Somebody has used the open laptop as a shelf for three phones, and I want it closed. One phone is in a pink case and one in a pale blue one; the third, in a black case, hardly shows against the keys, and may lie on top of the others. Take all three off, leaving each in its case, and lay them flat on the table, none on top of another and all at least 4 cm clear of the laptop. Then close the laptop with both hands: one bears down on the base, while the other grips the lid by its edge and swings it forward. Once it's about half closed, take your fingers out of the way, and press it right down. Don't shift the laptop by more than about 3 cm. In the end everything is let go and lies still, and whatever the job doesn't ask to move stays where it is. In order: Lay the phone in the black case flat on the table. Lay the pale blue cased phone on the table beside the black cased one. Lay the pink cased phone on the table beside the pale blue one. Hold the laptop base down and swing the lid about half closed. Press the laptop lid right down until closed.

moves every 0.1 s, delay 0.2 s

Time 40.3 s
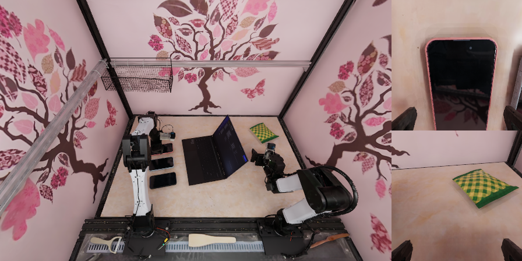C550 R599696375506530595600504493093 L446709391515599501515499401092

L518470501500476490500
L524477501499475489460
L529479502500474489460
L533484503500473488460
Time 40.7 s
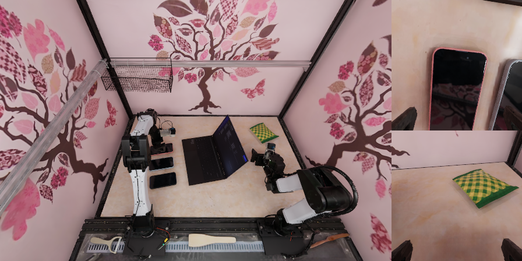C550 R599696375506530595600504493093 L449704391522597501531494405082

L538486504500473488460
R498491499499499501460 L539487508501473488460
R495482498498498502460 L538486511502473488476
R490468497496496504477 L534485512503474489495
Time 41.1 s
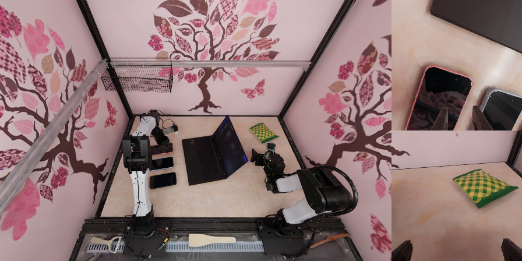C550 R599696375506530595600504493084 L458704389532595502552484416014

R486460498494494506500 L531484513504476490500
R485468496491493506500 L526483513504479491500
R482479492486492506500 L525483514505480492500
R478487488483492507500 L525484514505481492500
